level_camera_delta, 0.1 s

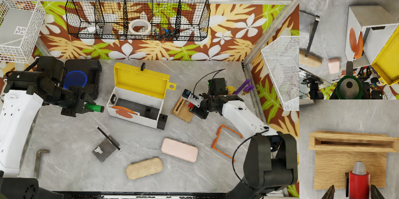R 221 771 353, -32 89 33, 49 -15 86, 48. L -207 593 271, 49 86 13, 19 -25 95, 24. Camera 834, 1 89 46, 100 -1 0

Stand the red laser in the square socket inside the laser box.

R502502508502503499499 L500500500500500500476
